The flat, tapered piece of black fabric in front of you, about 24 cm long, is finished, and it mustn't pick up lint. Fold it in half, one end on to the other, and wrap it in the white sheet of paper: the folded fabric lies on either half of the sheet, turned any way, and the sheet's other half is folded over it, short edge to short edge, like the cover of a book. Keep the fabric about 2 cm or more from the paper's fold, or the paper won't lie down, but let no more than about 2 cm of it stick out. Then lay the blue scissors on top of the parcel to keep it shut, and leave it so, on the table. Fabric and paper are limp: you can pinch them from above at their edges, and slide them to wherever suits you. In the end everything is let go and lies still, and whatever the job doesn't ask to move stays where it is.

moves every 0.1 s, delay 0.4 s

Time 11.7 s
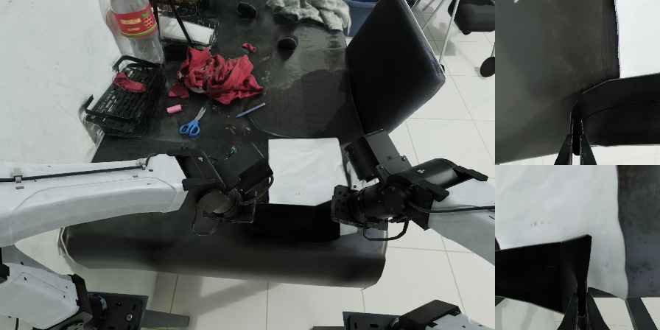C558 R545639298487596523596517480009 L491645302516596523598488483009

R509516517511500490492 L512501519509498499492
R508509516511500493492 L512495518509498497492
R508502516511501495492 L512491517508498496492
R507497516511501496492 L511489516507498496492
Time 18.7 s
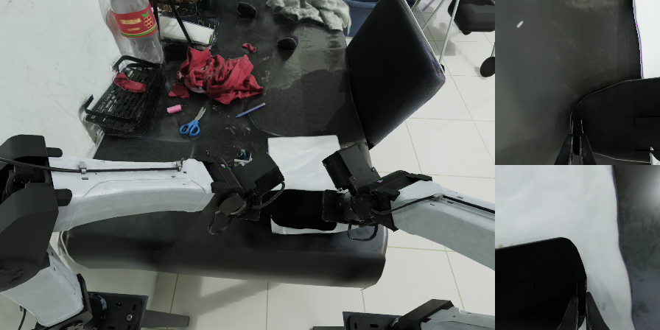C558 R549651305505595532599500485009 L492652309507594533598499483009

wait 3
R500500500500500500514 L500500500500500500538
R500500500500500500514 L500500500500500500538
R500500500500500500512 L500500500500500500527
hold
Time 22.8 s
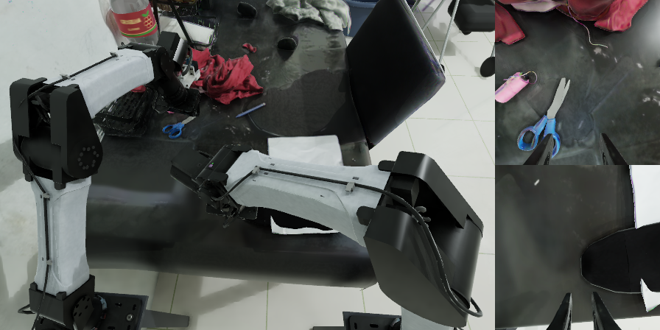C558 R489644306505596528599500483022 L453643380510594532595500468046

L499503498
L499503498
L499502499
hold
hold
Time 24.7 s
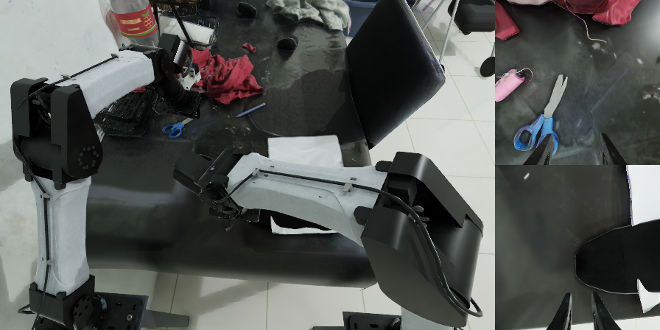C558 R491647305507596527599497484022 L453644379511595530595500467046

R497511506 L500498501
R497507506 L500498501
R498506506
R498506505
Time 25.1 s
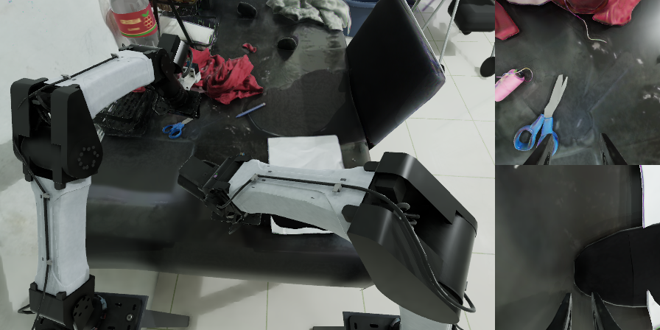C558 R491651305507596528599497486022 L453644379511595530595500467046

R498507505
R499506504
R499504503 L500498501
R499501501
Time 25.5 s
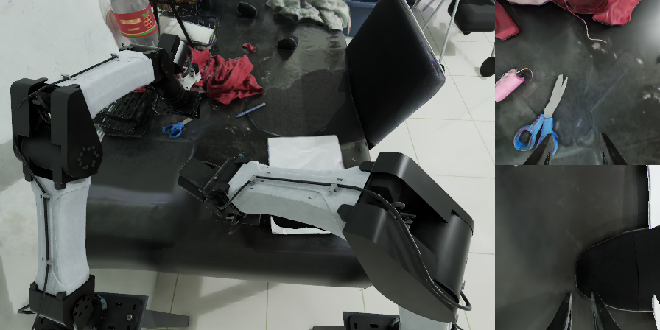C558 R491652306506596528599498486022 L453644379511595530595500467046

hold
hold
hold
hold
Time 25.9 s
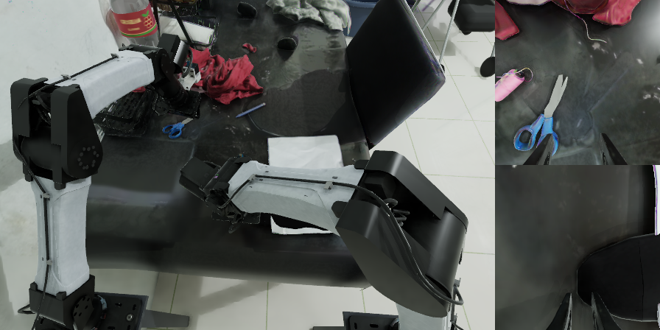C558 R491654307506596528599498487022 L453644379511595530595500467046

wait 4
R500500499500500500478
R500500500500501501478
R500500500500501501488
R500500499499501500491
R500499499499501500491
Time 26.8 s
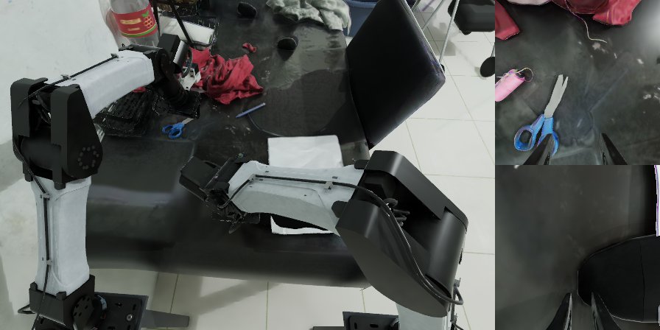C558 R491654307506596529599498487017 L453644379511595530595500467046

R500499499499501500491
hold
hold
hold
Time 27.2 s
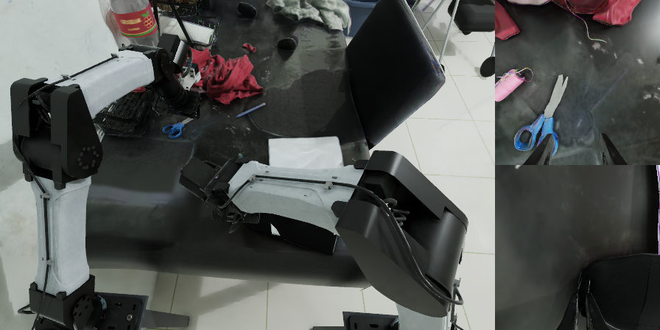C558 R491654307505596529599498487010 L453644379511595530595500467046

hold
R499498500500497501491
R499496500500494500491
R499495500500491500491
R498494500500488501491
R498493500500487501491
R498491500500486501491
R498489500500486502491
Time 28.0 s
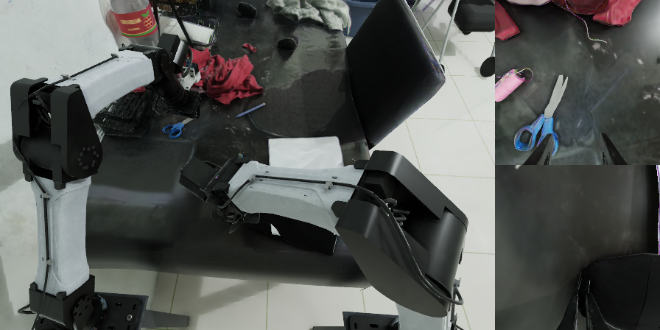C558 R491654307505596529599498488010 L453644379511595531595500467046

R498488500501486503491
R497488500501489503491
R497488500501492503491
R496489500502494503491
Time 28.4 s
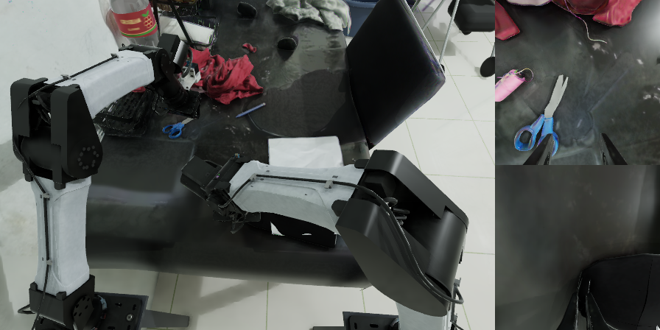C558 R491654307504596528600496497010 L453644379511595531595500467046

R496489500502495503491
R496489500502496503491
R496490501502497503491
R497492501501498503492
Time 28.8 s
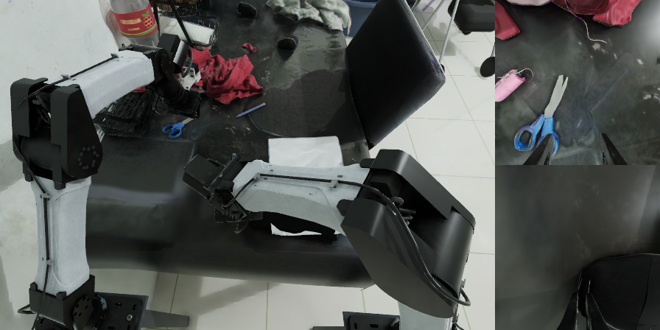C558 R491654307503596527600496504010 L453644379511595531595500467046

R498496501
R498498501
R498500502
R499500502
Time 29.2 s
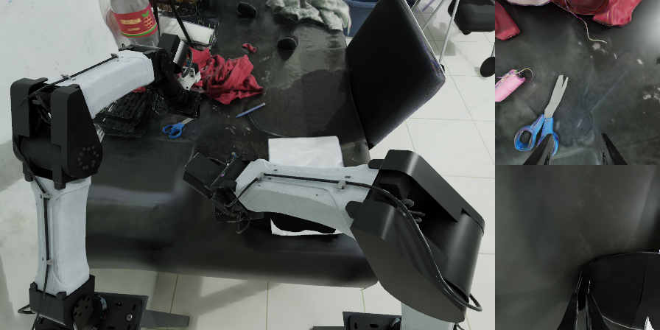C558 R491652307501596528600497507009 L453644379511595531595500467046

hold
hold
hold
hold
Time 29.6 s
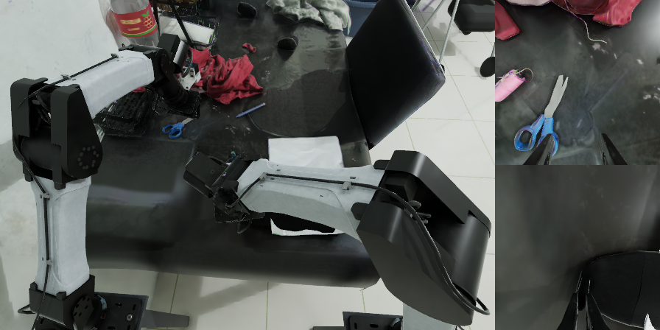C558 R490651307499596528600498508009 L453644379511595531595500467046

hold
R499494502
R499488505502500500492
R502478505504501500492
R503468504506502500492
R510462504507503500492
R518462503508504499492
R523470503507505497492
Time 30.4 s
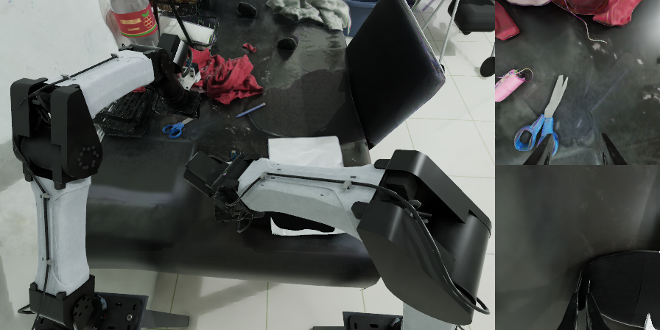C558 R490651307499596528600499508009 L453644379511595531595500467046

R528480501506506495492
R526493500503506493492
R521500499501505493492
R515501500501504494492
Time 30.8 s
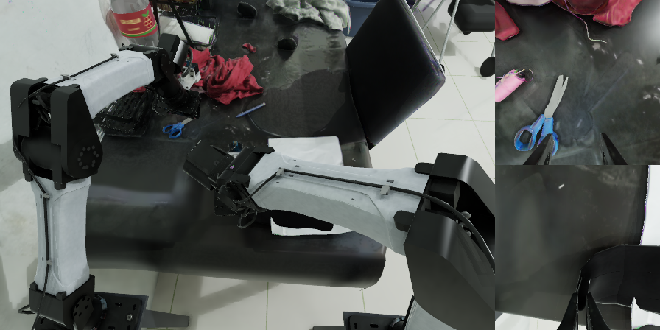C558 R491641308494594534600504507009 L453644379511595531595500467046

R513501500501504495492
R512501500501504495492
R512501500501504495492
R510501500501503496492
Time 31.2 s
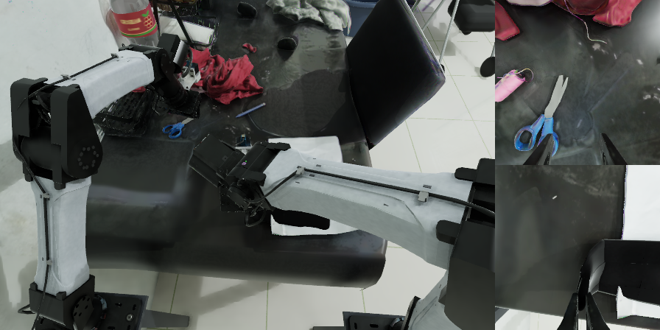C558 R494637308495593536600503505009 L453644379511595531595500467046

R507500500501502497492
R504500500
hold
hold
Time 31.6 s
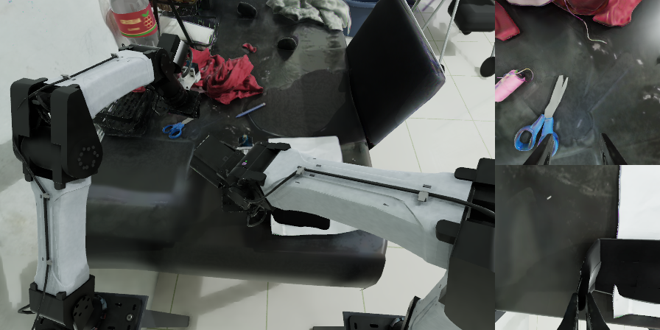C558 R496637308498593537600501504009 L453644379511595531595500467046

hold
hold
R506486498502502500492
R513473497505505501492
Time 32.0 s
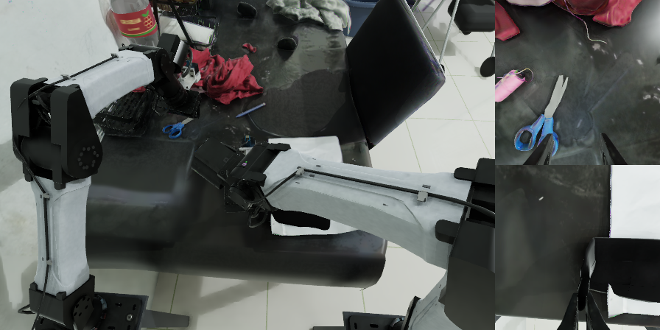C558 R497637308501593537600499502009 L453644379511595531595500467046

R526464496505506502492
R537464495504507502492
R549476495501506503492
R554487495499506505492
R552500494498503510492
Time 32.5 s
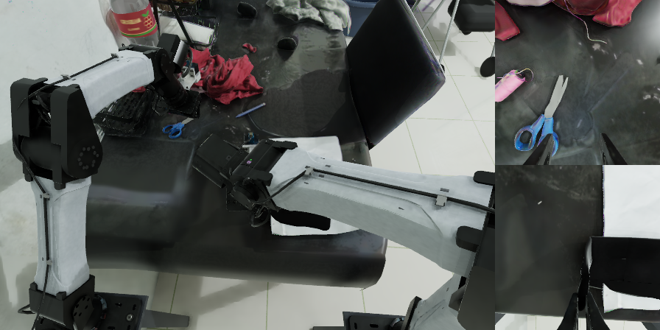C558 R500632308500592540600500499009 L453644379511595531595500467046

R543506494497500517492
R526510495498496520492
R508507500500493522492
R498506504502491525492
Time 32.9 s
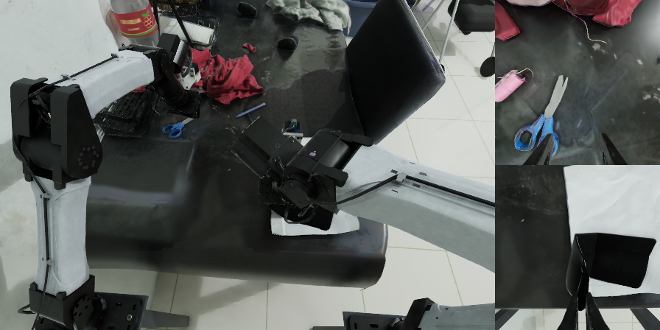C558 R517623307501590544599505488009 L453644379511595531595500467046

R497507505503491528492
R501509505504491532492
R499508506506489535492
R497508508508488538492
